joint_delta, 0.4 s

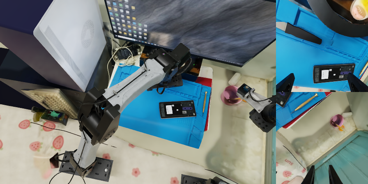R joints -17 80 79 -71 -1 -69, 284 -333 197, 30 -7 -95, 74 -61 28, 26. L joints -35 120 108 -66 -2 -53, 375 -7 110, 19 -8 -98, 28 -95 13, 93. Camera 43 39 807, 37 7 -93, 19 -98 0

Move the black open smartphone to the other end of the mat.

R467466519493451349501 L472517539464526713501
